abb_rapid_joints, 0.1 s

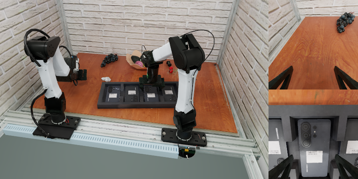R joints 34 97 61 -40 6 23, 295 -125 49, 24 4 -97, 18 -98 1, 92. L joints 4 92 20 43 -9 1, 370 358 61, 85 22 -47, 21 -97 -8, 92. Camera -601 -174 701, 80 13 -59, 16 -99 0
T_ROB_R: MoveAbsJ [33.9,97.3,60.7,-39.8,6.0,22.9], vmax, fine, tool0;
T_ROB_R: g_MoveTo 91.8;
T_ROB_L: MoveAbsJ [4.1,91.8,20.1,43.2,-9.1,0.6], vmax, fine, tool0;
T_ROB_L: g_MoveTo 91.8;

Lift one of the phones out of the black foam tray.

T_ROB_R: MoveAbsJ [33.9,98.2,59.4,-37.1,6.2,22.8], vmax, fine, tool0;
